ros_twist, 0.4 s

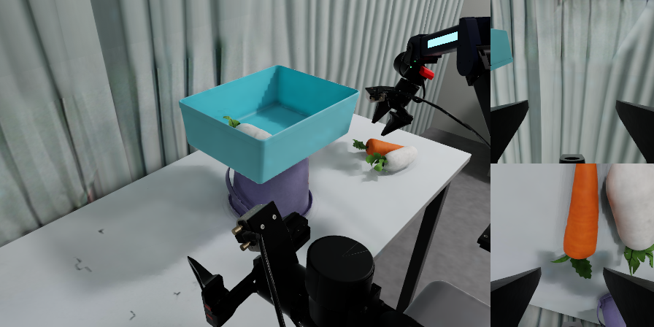R 427 -493 92, 28 33 -90, -77 64 -1, 75. L 246 264 261, 100 5 -3, -5 100 -6, 96. Camera -70 522 648, 61 -58 -54, -69 -72 -1

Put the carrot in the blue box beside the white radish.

right_twist: {linear: {x: 0.002, y: -0.001, z: -0.001}, angular: {x: 0.00, y: 0.00, z: -0.01}}
right_gripper: {position: 0.076}
left_twist: {linear: {x: 0.000, y: 0.000, z: 0.000}, angular: {x: 0.00, y: 0.00, z: 0.00}}
left_gripper: {position: 0.097}
